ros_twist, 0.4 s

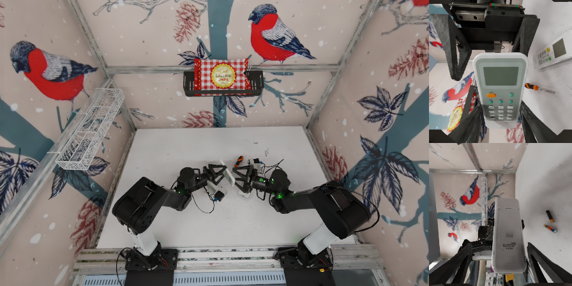R 287 -34 173, 36 93 0, 0 0 -100, 86. L 318 11 156, 45 -89 -6, -5 4 -100, 55. Camera -117 55 875, 64 -1 -77, -1 -100 0

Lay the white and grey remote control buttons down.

right_twist: {linear: {x: -0.013, y: 0.024, z: -0.001}, angular: {x: -0.02, y: 0.00, z: -0.01}}
right_gripper: {position: 0.086}
left_twist: {linear: {x: 0.001, y: -0.001, z: 0.001}, angular: {x: 0.01, y: 0.00, z: 0.00}}
left_gripper: {position: 0.040}
